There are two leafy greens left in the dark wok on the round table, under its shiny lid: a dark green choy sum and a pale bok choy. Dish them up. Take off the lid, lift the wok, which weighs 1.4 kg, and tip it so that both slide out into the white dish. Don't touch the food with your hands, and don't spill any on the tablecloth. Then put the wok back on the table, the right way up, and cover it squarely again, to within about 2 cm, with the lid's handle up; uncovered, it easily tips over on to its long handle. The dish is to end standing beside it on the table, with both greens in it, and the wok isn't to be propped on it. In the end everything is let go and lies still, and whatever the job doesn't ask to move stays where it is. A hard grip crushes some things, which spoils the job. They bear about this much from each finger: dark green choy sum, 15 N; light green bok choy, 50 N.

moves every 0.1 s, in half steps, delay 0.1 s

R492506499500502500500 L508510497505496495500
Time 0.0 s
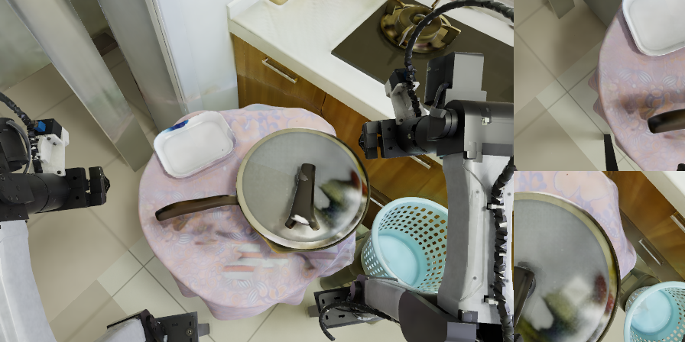C565 R557636329492588546599502514093 L413637306494590544599500513093

R482512498498504500500 L518520496511490491500
R474516499498508500500 L531534492518484484500
R472512500502510500500 L541532493528478478500
R472512502506514497500 L548534500535474475500
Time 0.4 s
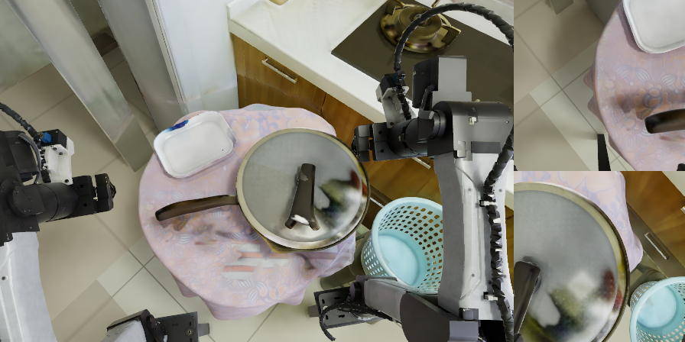C565 R553640328491591541599504513093 L416645303495589546598495520093

R468512504508516497500 L551534506541472473500
R467512506508518499500 L550534512543468470500
R467514510508520499500 L548530516542466468500
R467514510508522499500 L547526520544466468500
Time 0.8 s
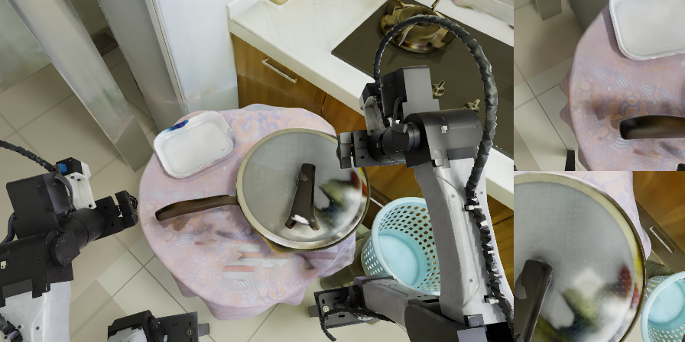C565 R547644327494591540599502510093 L424653300499582557594481529093

R465514508508522499500 L543526521544464468500
R465514508508524499500 L539526521542462468500
R467516510508524499500 L535522522542458468500
R467518510508524499500 L533518522542456468500
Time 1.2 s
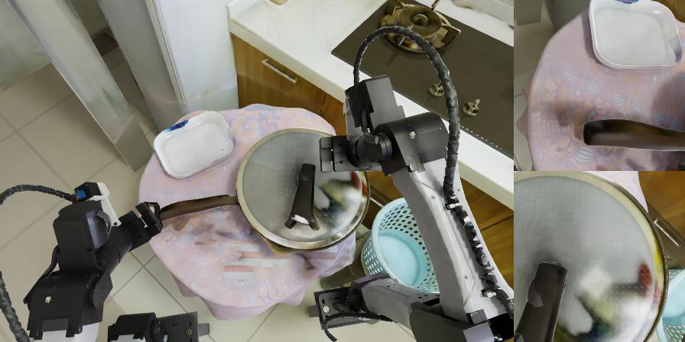C565 R540648326497592539600501504093 L433662300503571570586463535093

R465520512506524499500 L531518522544454466500
R463522513506524499500 L527516521544452466500
R463524513504524500500 L523514521544450466500
R463526513504522500500 L521510520546448464500
